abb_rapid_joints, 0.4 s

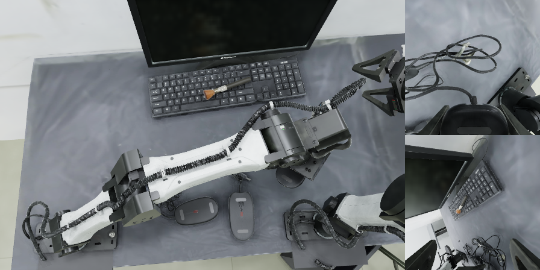R joints -38 86 75 -75 -49 1, 291 -371 204, 49 57 -65, -37 -54 -75, 84. L joints -74 137 135 -62 3 -36, 142 -237 132, 6 -44 -89, -64 -71 30, 58. Camera -16 -2 821, 31 -1 -95, -5 -100 0
T_ROB_R: MoveAbsJ [-37.7,86.5,74.9,-74.7,-49.3,0.8], vmax, fine, tool0;
T_ROB_R: g_MoveTo 84.0;
T_ROB_L: MoveAbsJ [-74.4,136.5,135.1,-62.3,3.2,-36.3], vmax, fine, tool0;
T_ROB_L: g_MoveTo 57.7;

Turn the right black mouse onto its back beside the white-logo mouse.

T_ROB_R: MoveAbsJ [-38.3,87.2,76.3,-77.9,-50.0,2.0], vmax, fine, tool0;
T_ROB_R: g_MoveTo 83.7;
T_ROB_L: MoveAbsJ [-78.0,142.5,134.1,-69.9,-4.1,-35.8], vmax, fine, tool0;
T_ROB_L: g_MoveTo 47.4;
